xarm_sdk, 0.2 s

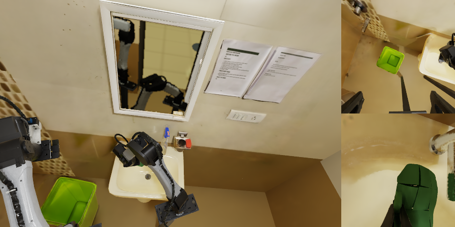R 364 -90 58, 31 -30 -90, -20 -95 24, 9. L 275 269 519, 50 0 -86, -3 -100 -2, 93. Camera -146 18 1177, 57 -32 -75, -31 -94 16
right.set_servo_cartesian([363.7, -89.7, 57.5, 165.0, -20.8, -6.4])
right.set_gripper_position(82)
left.set_servo_cartesian([275.3, 269.4, 518.5, -178.5, -30.2, -2.4])
left.set_gripper_position(850)

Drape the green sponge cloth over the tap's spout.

right.set_servo_cartesian([348.1, -93.2, 112.0, 162.9, -24.4, -9.0])
right.set_gripper_position(0)
